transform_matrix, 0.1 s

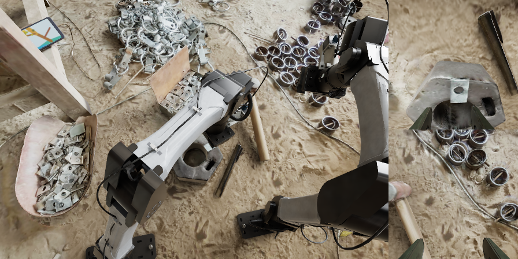R 330 -398 191, 42 -17 -89, -37 -93 0, 63. L 263 -94 101, -1 3 -100, -94 -35 0, 45. Camera 45 4 682, 40 -8 -91, -19 -98 0
right matrix: 0.827 -0.372 0.421 0.330 -0.330 -0.928 -0.172 -0.398 0.455 0.003 -0.891 0.191; gripper: 0.063
left matrix: 0.348 -0.937 -0.014 0.263 -0.937 -0.348 0.029 -0.094 -0.032 0.003 -0.999 0.101; gripper: 0.045

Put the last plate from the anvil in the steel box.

right matrix: 0.827 -0.374 0.420 0.330 -0.331 -0.928 -0.173 -0.398 0.455 0.004 -0.891 0.190; gripper: 0.064
left matrix: 0.337 -0.942 -0.010 0.252 -0.941 -0.337 0.019 -0.098 -0.021 0.003 -1.000 0.098; gripper: 0.046
